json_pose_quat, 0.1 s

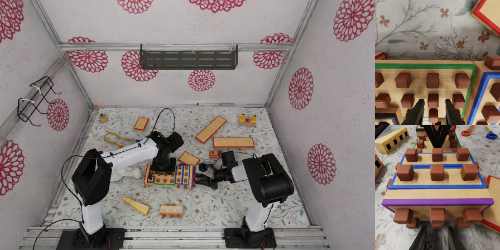R 245 -103 21, 6 88 -47, 100 -7 -1, 27. L 256 46 68, 0 -1 -100, -6 -100 1, 28. Camera -130 -65 890, 63 1 -77, 0 -100 -1
{"right": {"position": [0.245, -0.103, 0.021], "rotation": [0.354, -0.628, -0.583, -0.374], "gripper": 0.027}, "left": {"position": [0.256, 0.046, 0.068], "rotation": [0.005, 1.000, -0.031, 0.001], "gripper": 0.028}}

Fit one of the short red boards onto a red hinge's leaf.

{"right": {"position": [0.245, -0.103, 0.022], "rotation": [0.352, -0.629, -0.581, -0.377]}, "left": {"position": [0.255, 0.046, 0.066], "rotation": [0.002, 1.000, -0.031, 0.003], "gripper": 0.027}}
